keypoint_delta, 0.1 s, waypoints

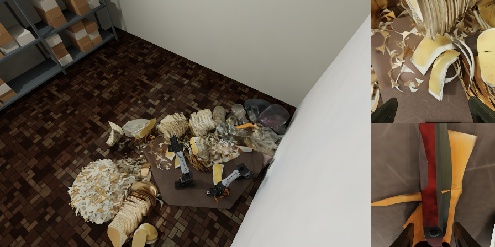R 316 1941 469, 2 100 2, -17 -1 99, 51. L -98 1652 821, -8 88 47, 99 1 16, 92. Camera 1973, 0 83 55, 100 0 0

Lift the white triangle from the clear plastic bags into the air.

R498487504500501495500501505 L500500500505499501496499500
